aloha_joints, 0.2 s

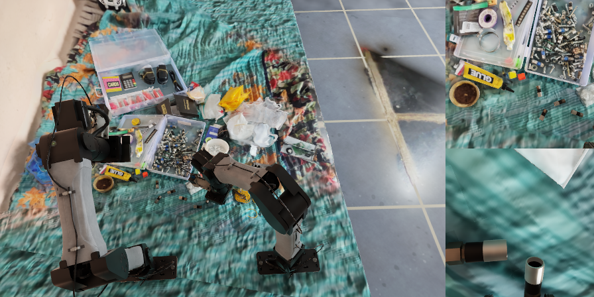R joints 42 105 65 -51 0 -21, 228 -21 25, -1 -1 -100, 90 -44 -1, 34. L joints 12 76 97 -84 5 12, 273 273 317, 46 1 -89, -1 -100 -1, 92. Camera -116 -29 975, 50 -1 -87, -5 -100 -2
[0.217, 1.334, 1.699, -1.460, 0.093, 0.201, 1.00, 0.738, 1.826, 1.137, -0.897, 0.000, -0.372, 0.37]

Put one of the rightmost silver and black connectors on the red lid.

[0.217, 1.334, 1.699, -1.461, 0.093, 0.201, 1.00, 0.735, 1.864, 1.149, -0.871, 0.000, -0.347, 0.37]
